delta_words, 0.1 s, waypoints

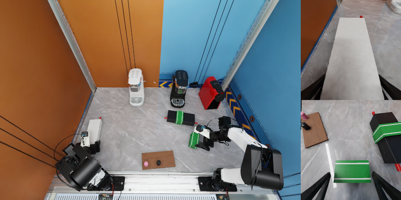R 299 807 358, -64 74 22, 33 0 94, 94. L -392 864 357, -6 62 78, 100 0 7, 94. Camera 877, 0 76 64, 100 0 0

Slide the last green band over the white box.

R right 1 down 3 away 3 tipaway 0 open 1 L right 1 tipaway 0 open 1
